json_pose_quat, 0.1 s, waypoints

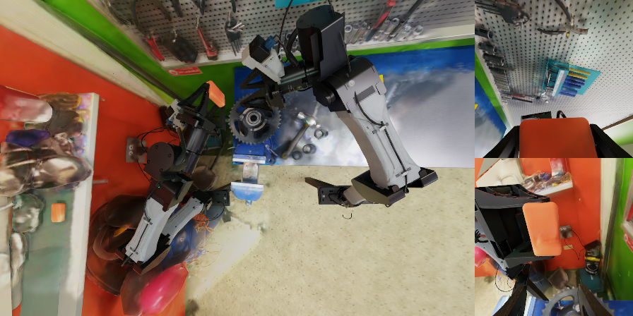R 327 43 412, -8 96 -25, 96 1 -28, 52. L 323 115 439, 89 -46 -3, 14 20 97, 70. Camera 150 -11 826, 5 19 -98, -6 -98 -20
{"right": {"position": [0.327, 0.043, 0.412], "rotation": [0.506, -0.615, -0.497, -0.345], "gripper": 0.052}, "left": {"position": [0.323, 0.115, 0.439], "rotation": [0.634, 0.564, 0.446, 0.284], "gripper": 0.070}}

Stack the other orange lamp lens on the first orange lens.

{"right": {"position": [0.325, -0.018, 0.403], "rotation": [0.493, -0.611, -0.506, -0.358], "gripper": 0.054}, "left": {"position": [0.312, 0.168, 0.435], "rotation": [0.616, 0.576, 0.441, 0.308], "gripper": 0.055}}
